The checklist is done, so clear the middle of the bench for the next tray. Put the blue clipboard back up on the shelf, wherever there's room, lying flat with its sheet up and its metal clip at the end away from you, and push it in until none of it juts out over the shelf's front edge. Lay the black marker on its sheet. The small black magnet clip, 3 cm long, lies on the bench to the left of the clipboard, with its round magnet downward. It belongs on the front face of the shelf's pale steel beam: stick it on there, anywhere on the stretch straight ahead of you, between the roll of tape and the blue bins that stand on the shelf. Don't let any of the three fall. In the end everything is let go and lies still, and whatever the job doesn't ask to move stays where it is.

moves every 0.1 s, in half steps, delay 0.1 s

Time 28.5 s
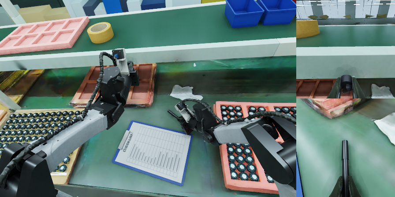C548 R514675366446556563576499565012 L469596386512503599599499488020

L498488518
L500500500500500500490
L500500500
L500500498
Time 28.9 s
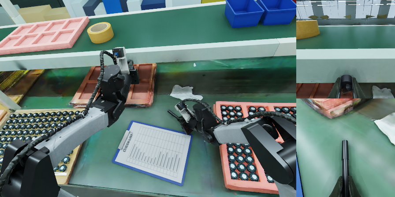C548 R514675366446556563576499565012 L469596387512503599599499488020

L498500496
L497500494
L497500492
L497500492
R500502498500500498514 L497500492
L497500492
R500500498500498498515 L497500492500500500514
R497500494498498500506 L497500492500500500511
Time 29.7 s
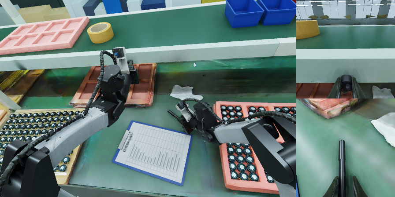C548 R515675367448556565577498564025 L469596387512503599599499488020

R497494494498496500513 L497500486500500500521
R495488490498496500510 L496496480500500500511
R497466486498496500506 L491496457500500500507
R494442481498494502500 L487498435498500500500
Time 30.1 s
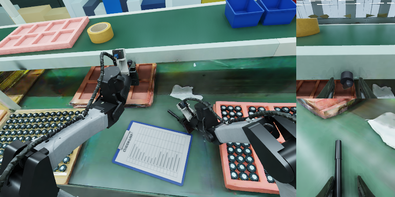C548 R517675367449556565578498563038 L468598386512504599599499488041

R503422470495496509500 L482520426488502503500
R508402467496498517500 L478538428476504505500
R502400482502498520500 L481542454478502504500
R500384486505500532506 L482566462469504507500
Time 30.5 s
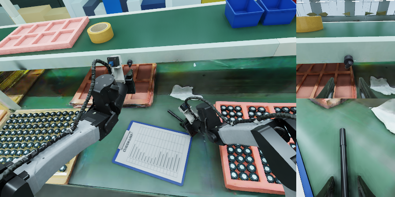C548 R519675360451565558578503563039 L466598375513508599599500487041

R507370489509504543506 L482584464461506510500
R505368493511506545500 L484582465461506510500
R504356496514506551500 L476582460459506510500
R501350494514506553500 L473588457457508511500
